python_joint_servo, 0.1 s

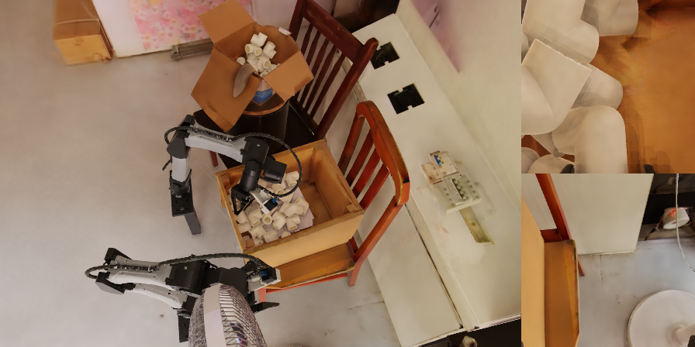R joints -19 50 64 -48 -14 -9, 269 -280 308, 85 -3 -53, -4 -100 0, 93. L joints -26 102 97 -93 35 20, 220 13 204, -36 -46 -81, -57 -58 58, 40. Camera 194 -527 1348, 9 50 -86, 99 -17 0
right.servo_j([-0.339, 0.876, 1.122, -0.832, -0.249, -0.165])
right.gripper.move(0.093)
left.servo_j([-0.460, 1.777, 1.686, -1.622, 0.611, 0.345])
left.gripper.move(0.040)

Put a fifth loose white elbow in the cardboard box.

left.servo_j([-0.478, 1.805, 1.681, -1.617, 0.573, 0.305])
